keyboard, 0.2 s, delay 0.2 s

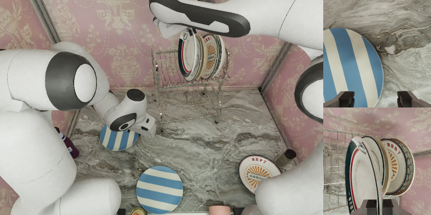R 109 354 656, 43 88 17, 88 -46 13, 7. L -139 794 506, -14 99 4, 93 14 -33, 50. Camera 871, -1 77 64, 100 1 0

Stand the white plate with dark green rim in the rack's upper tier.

R> x7
